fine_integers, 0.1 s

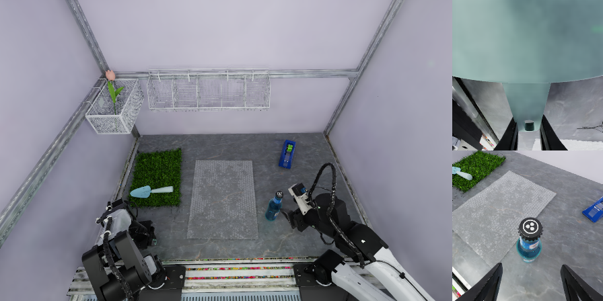R 189 -180 201, 66 44 -60, 56 -83 0, 69. L 124 348 30, -2 -23 -97, 100 1 -3, 23. Camera -120 53 894, 64 -1 -77, -2 -100 0
18946,-18041,20144,-24877,-7657,-12411,6897,12423,34767,3007,20914,21263,-2726,2272

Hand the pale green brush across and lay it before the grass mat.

21523,-16196,19268,-24444,-7691,-12688,6912,12995,35256,1772,20928,21211,-2354,0
